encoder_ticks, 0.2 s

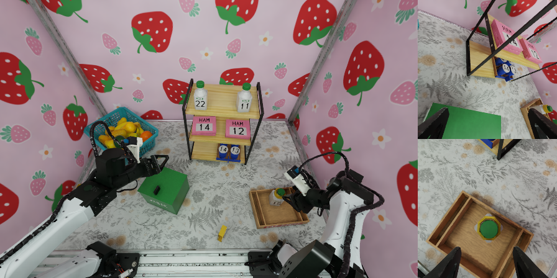R joints -44 66 53 -70 -36 -79, 206 -367 150, 48 35 -80, 60 -80 1, 59. L joints -22 60 44 -11 12 -33, 312 134 227, 72 -54 -44, -23 -79 57, 91. Camera -52 -59 791, 63 0 -77, -1 -100 0
1548,2804,2647,1253,1640,1146,59,1795,2736,2550,1926,2189,1674,91

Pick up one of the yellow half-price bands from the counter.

1618,2797,2710,1146,1664,1076,60,1795,2736,2550,1926,2189,1674,91
